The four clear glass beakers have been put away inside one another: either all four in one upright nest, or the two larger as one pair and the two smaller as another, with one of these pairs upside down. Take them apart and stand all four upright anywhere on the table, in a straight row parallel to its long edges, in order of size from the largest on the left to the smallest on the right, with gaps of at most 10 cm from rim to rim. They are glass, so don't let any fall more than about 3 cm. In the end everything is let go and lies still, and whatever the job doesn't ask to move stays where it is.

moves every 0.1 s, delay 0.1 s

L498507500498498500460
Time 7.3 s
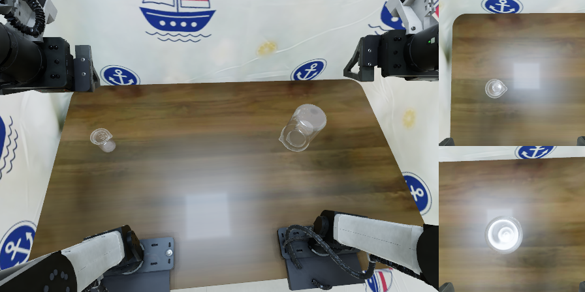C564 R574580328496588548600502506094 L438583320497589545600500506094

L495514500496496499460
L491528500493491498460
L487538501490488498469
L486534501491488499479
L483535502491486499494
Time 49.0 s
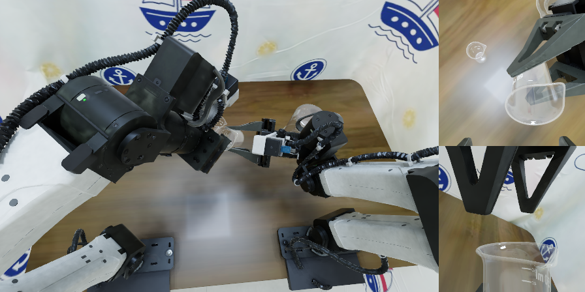C564 R507611309401499510509445583040 L500602302539584537572498431068

L517488498512510488500
L516488498511509488500
L516486500510508489500
L517484502509506489500
L517484503508505490500
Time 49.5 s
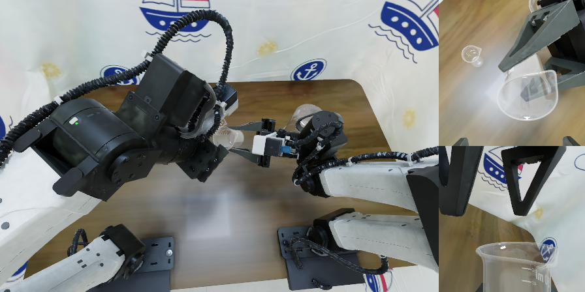C564 R507611309401499510509445583040 L500603301543582539568499427072

L516484503507505490500
L515485503507505490500
L515485503507505490500
L513486503507504491500
L511488504506502493500
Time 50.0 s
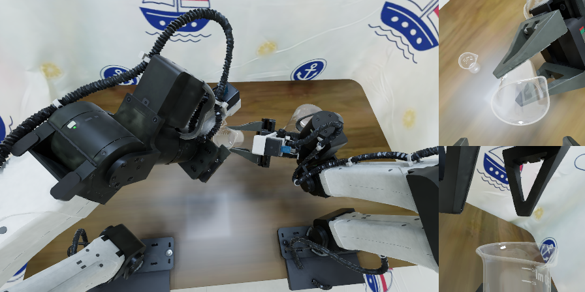C564 R507611309401499510509445583040 L502602300547579540566498425072

L508491504504501496500
L505495503502500498500
L502498502
hold
hold
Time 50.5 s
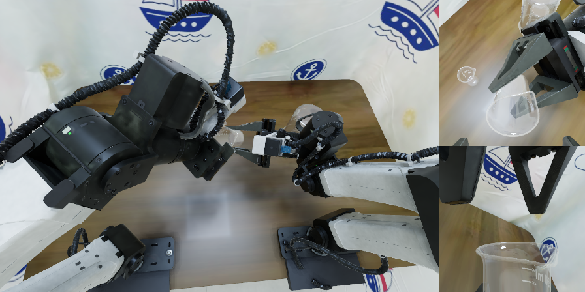C564 R507611309401499510509445583040 L504599301552575542564499423072

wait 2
L501505503
L504510506500500499500
L507514508
L508517509
L508514509
L507510507
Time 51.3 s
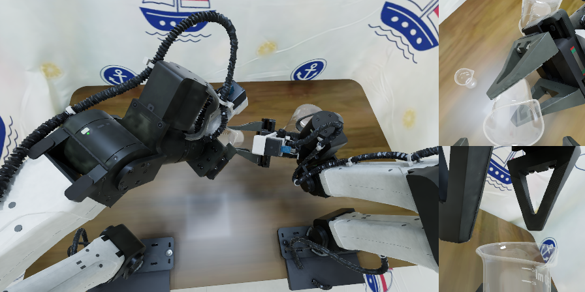C564 R507611309401499510509445583040 L506603303552575542564499423072

L506508506
L506508505
L506509505
L505509504
L504508503
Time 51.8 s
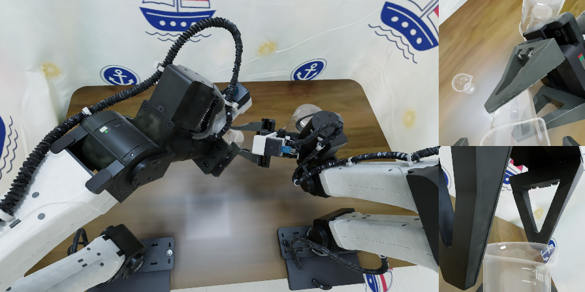C564 R507611309401499510509445583040 L508605305553574542564499423072

L502507503
L501506502
L501506502
L500506501
L500506501
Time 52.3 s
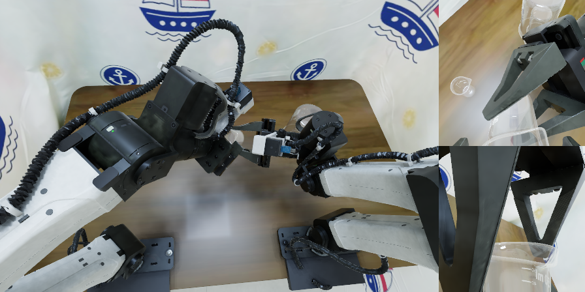C564 R507611309401499510509445583040 L509606305553573543563499423072

L500506500
L500506501
L500506500499499500460
L499504501499499500460
L499501501500499500460
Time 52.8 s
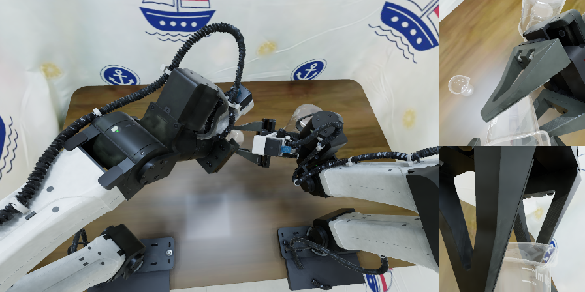C564 R507611309401500510509446583040 L509607306553574542564499423051

L500500500500500500460
L500500500500500500460
L500500500500500500460
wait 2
R500499500501500500527
R501499500501500500527
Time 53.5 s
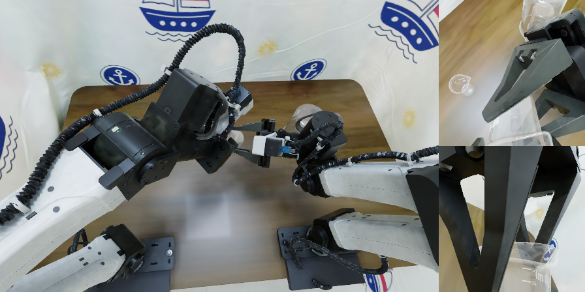C564 R507611309401500510509446583041 L509608306552574542564499423048

R501499500500500500524
R502499500
R514500499 L499498499
R525500498 L498496498
R537500497 L494491496
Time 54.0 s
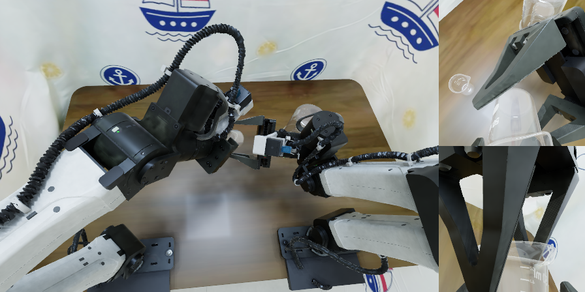C564 R509611309401500511510446583066 L509608306552574542564498423048

R542499493500498500500 L490486494
R531499490499496500500 L490486493
R522493499495499499527 L485487501497500504490
R517487511490503499527 L479488511494499508490
R516483527486509499514 L475495523490499512490
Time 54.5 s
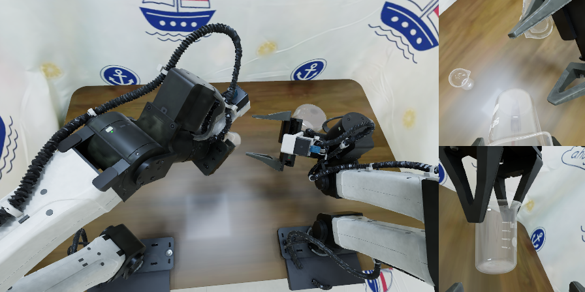C564 R521610311401500516514445582086 L507607306550576541565497424048

R514484538482513499500 L474507526487502516490
R510493532481512499500 L478510516488504515490
R512496532481514498500 L478514513488505515490
R514496534481516497500 L477514514488505514490
R514494532484515497500 L478513516489504513490
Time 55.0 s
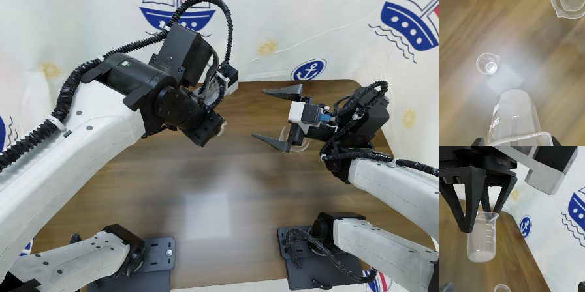C564 R525603322404504527523456587093 L499612317535588531569498427048

R515496531484515497500 L477518517488503514490
R516499528484516496500 L476520516487503515490
R517498528485515496500 L475520518488502516490
R518499526486515495500 L472524519488502517490
R519501524486515495500 L471526517488502517490
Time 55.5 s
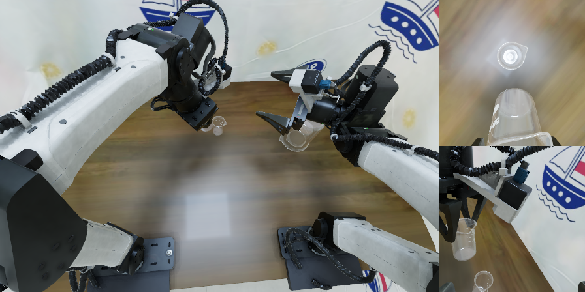C564 R529601333410513542537468587093 L494622328523596517569497428048

R519504523485515495500 L469527517488502517490
R515505516487511496500 L474517510491502514490
R518507517486512495500 L476519507491502513490
R521509518484513494500 L477523506491502513490
R521507517486513495500 L478523506491502512490
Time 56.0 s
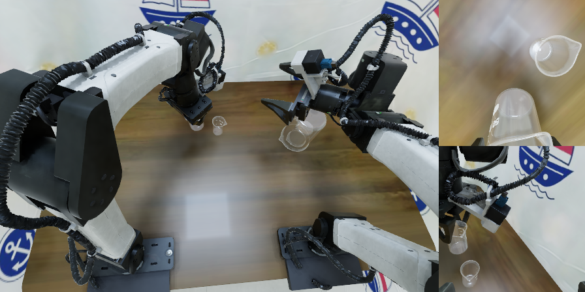C564 R534601340418524553548478585093 L489633335510599508570498428048

R524509515484514493500 L480526502493502510490
R526513513482515492500 L484523501496502507490
R530515512479516490500 L487516500498502505490
R532518508478517489500 L487515497497502505490
R534521502477517488500 L486511494496502505490
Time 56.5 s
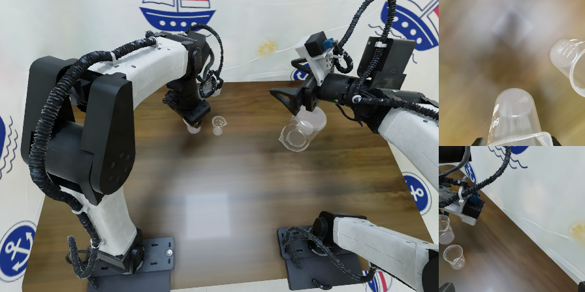C564 R542603346431541560561487578093 L488642338506600504570499428048

R534524496477516487500 L486508494496502505490
R535525491476515487500 L486506493496502505490
R535525487476514486500 L486505493495502505490
R535525481475513486500 L486505492495502506490
R534524477476512486500 L486505492495502506490
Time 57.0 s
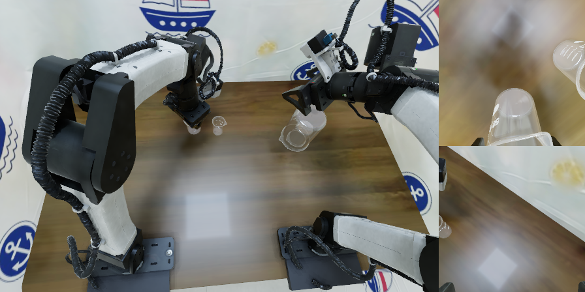C564 R553610346451565558573495568093 L487643338506600505570500428048

R526519480481509490500 L488504493495502505490
R522516479484507491500 L491503492495501504490
R520513480486506492500 L494501492496501502490
R519510482487505493500 L497499494
R517507485488505494500 L499498497
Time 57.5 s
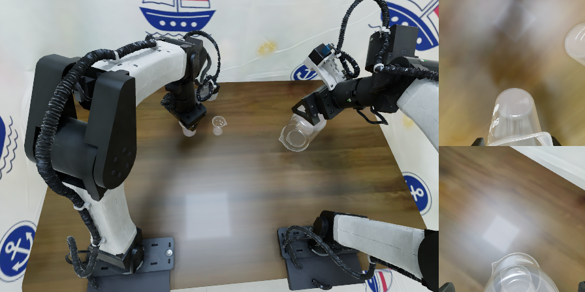C564 R561617339466581547579498561093 L484645337501600502568500427048

R514505487490504495500 L500498498
R512504488491503496500
R511503488492503497500
R511502489493503497500 L501498501
R511503489493502497500 L501498501
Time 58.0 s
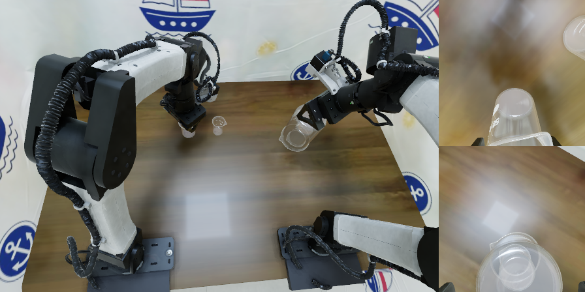C564 R565619335473587541582498558093 L484645336501600500568500427048

R510502490493502497500 L501498501
R508501492494502498500 L501498501
R506499494496501499500 L501499501
R504498496497501500500 L501499501
R504498496497501501500 L501499501
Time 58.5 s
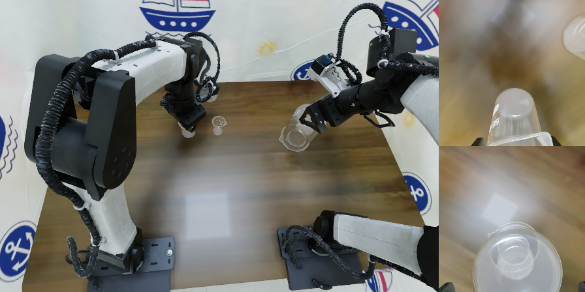C564 R567620333476589538582498557093 L484645336501600500568500427048

R504498497497501501500
R503498497497501501500
R502498497
R500499497
R500500498
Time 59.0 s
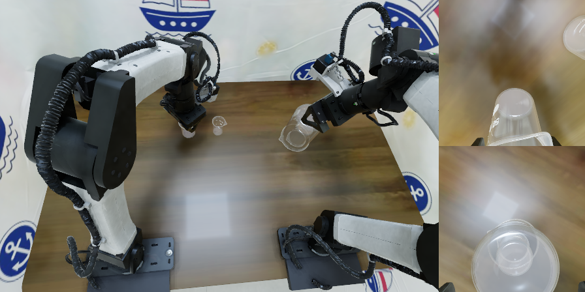C564 R568620333476590537583499556093 L484645336501600500568500427048

hold
hold
hold
hold
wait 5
R499501501502500500500 L500500502
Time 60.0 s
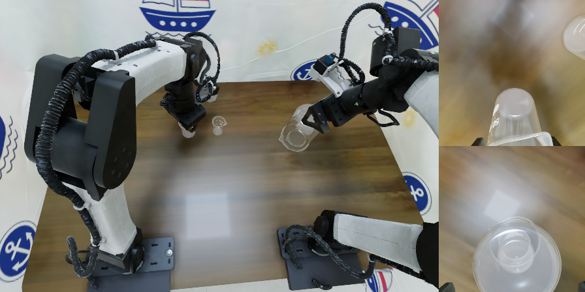C564 R568620332476590536583500556093 L484645336501600500568500427048

R499503502 L501501503
R498506504505500499500 L501502503
R497509506507500499500 L501502503
R496512505508500499500 L501502502500500500522
R496509506510500499500 L500502502500500500522
R496504506510500498500 L500502502500500500519
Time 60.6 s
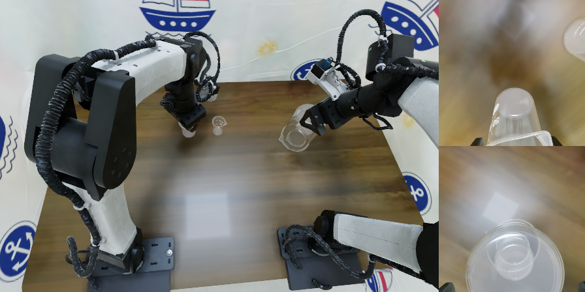C564 R568624333476589538583498556093 L484645337501600501568500427058

R496502506509500499500 L500502502
R496505505505500499500 L500499502
R497510503501501500500 L500496501
R496513502498501500500 L500488501
R496517500496501501500 L500482501
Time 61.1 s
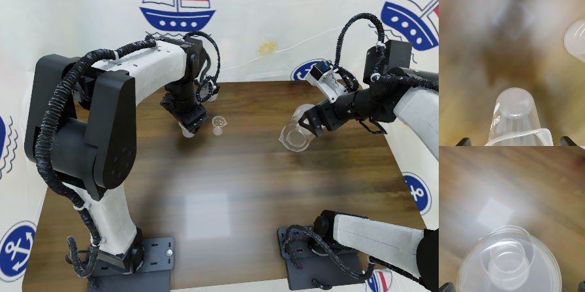C564 R568625335477587543583495556093 L484645337501600501568500427068

R496518499495501501500 L500478500
R498517499495501500500 L499479498
R497514499497501500500 L498481495
R497511499 L498481495
R498510499498501499500 L498480495
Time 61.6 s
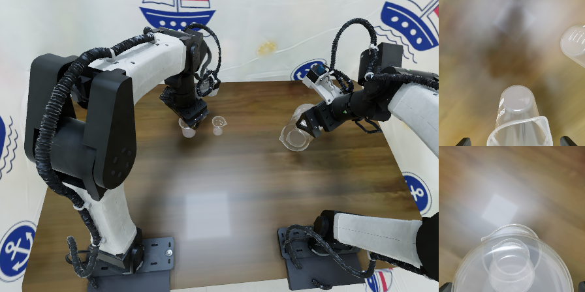C564 R568628335475589538582498556093 L484641338501600502568500427068

R497511499 L499479496
R497512499497501500500 L499479496
R498510499 L499482496
R498508499 L498485496
R498507499 L498488495
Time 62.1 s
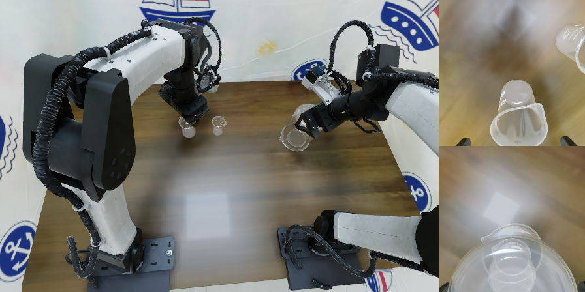C564 R567630335475590536582500557093 L484637338501600501568500427068

R497506499 L499489496
R497506499 L499489497
R498506498 L499489497
R499505498 L499490498
R500504499 L499494498
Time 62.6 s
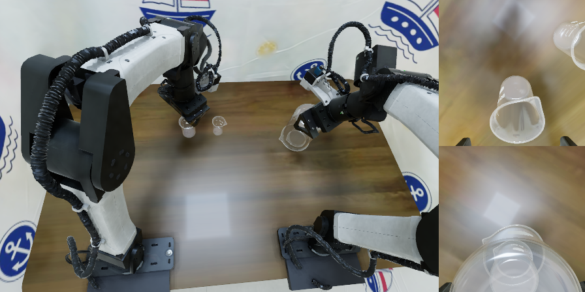C564 R567631335475590536582500557093 L484635338501600501568500427068

L499498498
hold
hold
hold
hold
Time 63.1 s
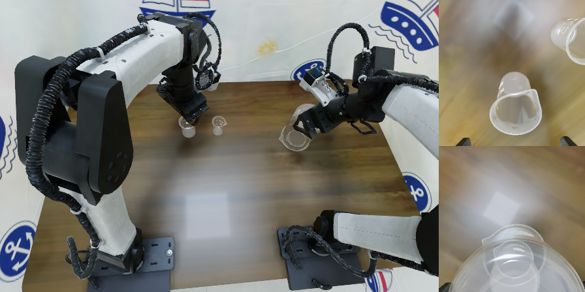C564 R567631335476590536583500556093 L484634337501600501568500427068

hold
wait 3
R500500499500500500460 L502501503501496498500
R500500500500500500460 L503500506502493496500
R500500500500500500460 L506500511504487492500
R500500500500500500460 L509499515506482488500
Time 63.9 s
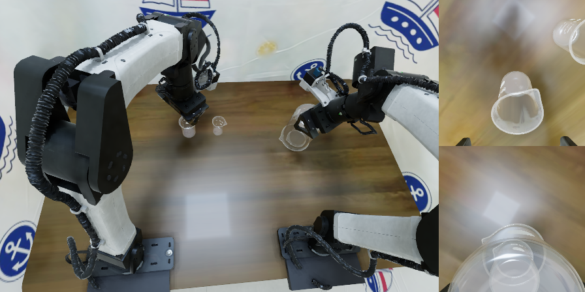C564 R567631335476590536583500556087 L483634337501600501570500429068

R500495500500500500460 L513498519508479484500
R500489500 L516497519508478482500
R500474500 L517498519507478480495
R500459500 L517498519507478479495
R500460501 L515499515505484483500
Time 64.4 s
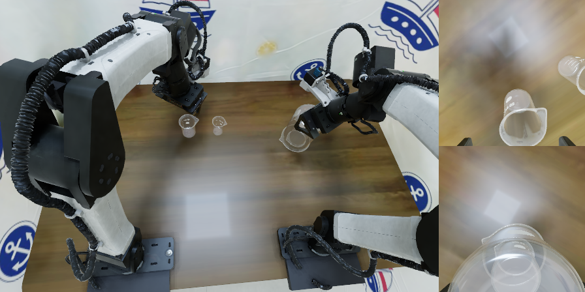C564 R567630334476591535583501556087 L485632343514599510585494447065

R499454502 L515498514505486484500
R498453497 L515497515505487485500
R498446497 L514497514505486484500
R498441498504499500490 L513496514505486484500
R498443495504499500490 L513495514505486483500
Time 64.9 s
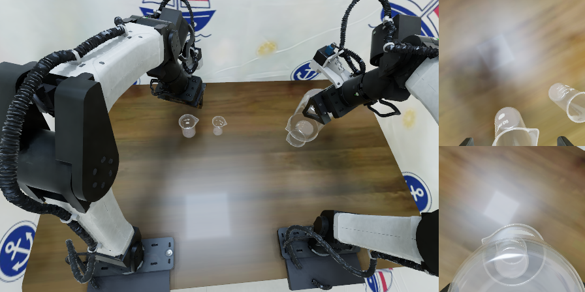C564 R567615336477590536583499556087 L487632347525595517591483463064

R498444493504500500490 L513494515505486482500
R498458493 L512495513505490485500
R498457493504499500490 L512494513505490485495
R498455493504499500490 L513493513505490485495
R498445495506499500490 L512493514505489483500
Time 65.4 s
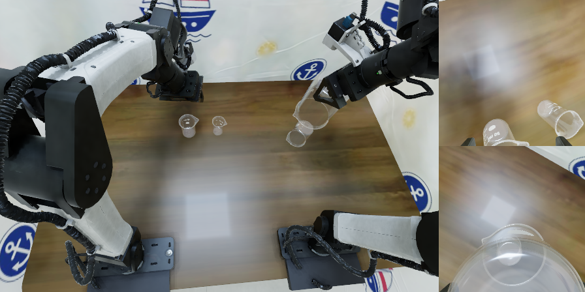C564 R567600336477589540583497555087 L488630350533591524593472476060

R498455497506499500490 L511493512505492486500
R498458495505500500490 L510493512505491485500
R497459494504500500490 L511491513505491484500
R497449495506500500490 L511490513505490482500
R491452496505501506490 L511487515505488479500
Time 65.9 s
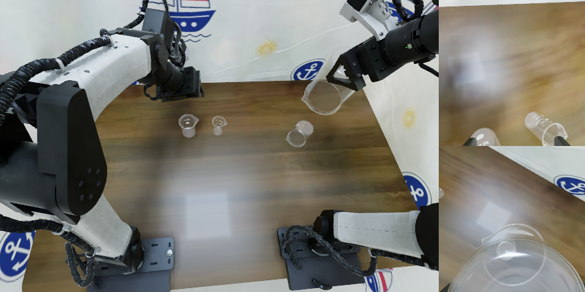C564 R567584336478586545583492555087 L489629352541586530591461488059

R485460493503502511490 L511485515506487476500
R476475492498502519490 L511483515506486473494
R469483492496502525490 L511481515506486472494
R465485494494502528490 L511478514506488471495
R463484495494503529490 L511476513506489470500
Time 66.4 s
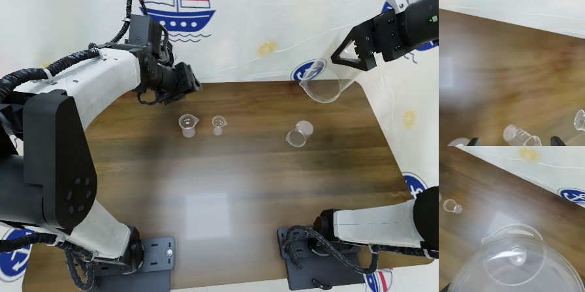C564 R563574336469583546586504551087 L488626355552575540581441504053

R463483495493503529490 L509475510506490470500
R463482495493502530490 L509474507505491469500
R464483495492502530490 L508473504505493469495
R464486495490502530490 L508472502505494469495
R464488495489502530490 L507472497505496469495
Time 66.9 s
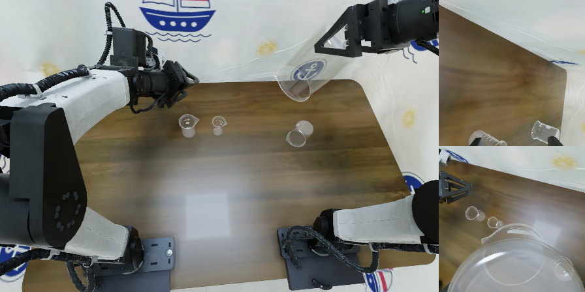C564 R553573335448575540583534544087 L487622356565557550557420518049

R464488496489503531490 L506471493505498468500
R465485499491503531490 L505472487505500468500
R465482499493503531490 L504472483504502468500
R465477498496503531490 L505473476504505469495
R465473496497503531490 L505474471504507470495
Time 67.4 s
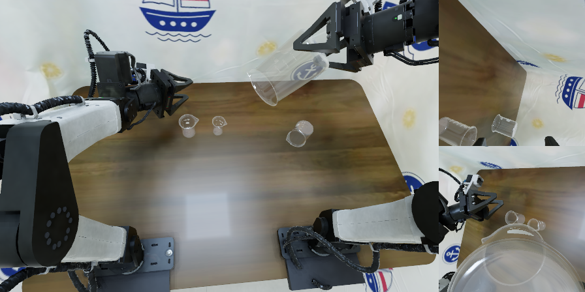C564 R542577335429564530570565528087 L486619351576535555524407527044

R466469495499503531490 L505478463503510472494
R466466496501503531490 L504481457502512473500
R474466496503501525490 L505481465504511480500
R475466497503501525490 L506484465504512484500
R474465498503502527490 L506488463504513486500
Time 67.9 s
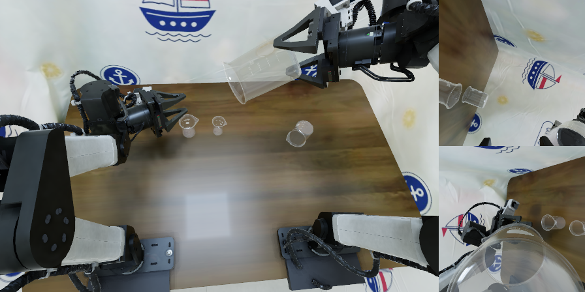C564 R532579335417546531551585513087 L484618339585514551495406534037

R471469495501502529490 L505494469503511490500
R470466496502502531490 L505496477503509493500
R471460498503502531490 L506495487504507497500
R472458499504502531490 L505497489504506498500
R476464498506502528490 L504501491503505499500
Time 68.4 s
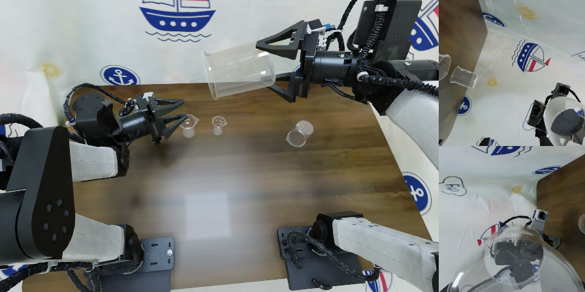C564 R521583335409525534525597496087 L484615332589504545487407533037

R481472498509502525490 L504503491502504499500
R491483499512503518490 L503504492502504499500
R497491501514502513490 L503505492501503500500
R500499503515502509490 L503504493501503500500
R500495504515501506490 L502500495502502500500
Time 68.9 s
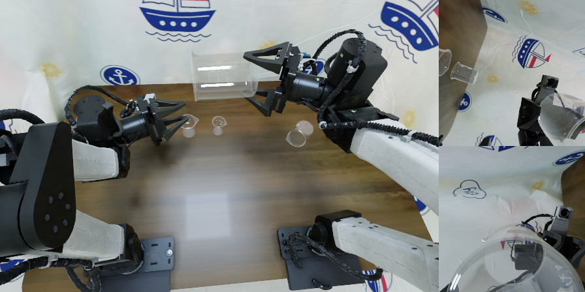C564 R515590334407507535504599489087 L485615331590503543487407534037

R500499503514501504490 L501499498503501500500
R500498502515501504490
R501503501514501503490
R500504501513501503490
R500497502514501503490
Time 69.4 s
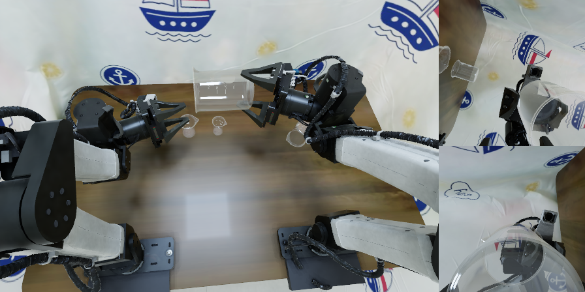C564 R515601333407505536501599489087 L485615330591502542488406531037

R500492503514501503490
R500489503514501503490
R500488503513501502490
R500488503512501502490
R500489503512501502490
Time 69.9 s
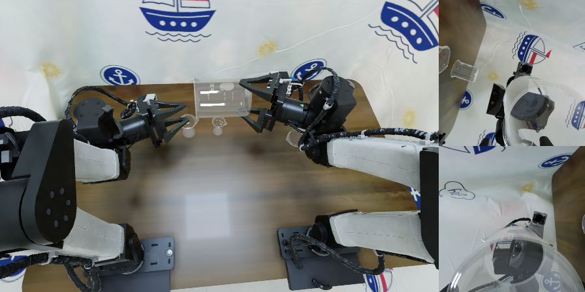C564 R515607333407504536501600492087 L485615330591502542487406531037

R500491503511501502490
R500492503511501502490
R500488503511501502490
R500484503511501502490
R500481502511501502490
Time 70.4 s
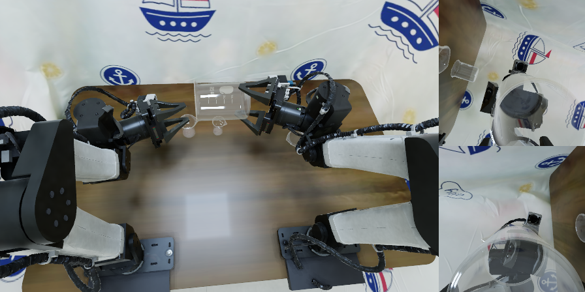C564 R515610333407503536501600492087 L485615330591502542487406531037

R500482502510501502490
R500483502510501502490
R500483502509501501490
R500485502508501501490
R500487502507500501490
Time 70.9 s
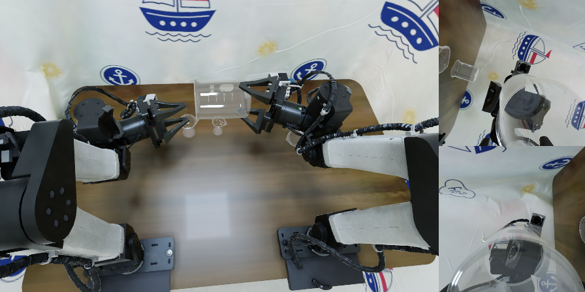C564 R515609334407502536500600496087 L485615330591502542487406531037

R500488502506500501490
R500490501505500501490
R500492501503500500490
R500494501
R500495501
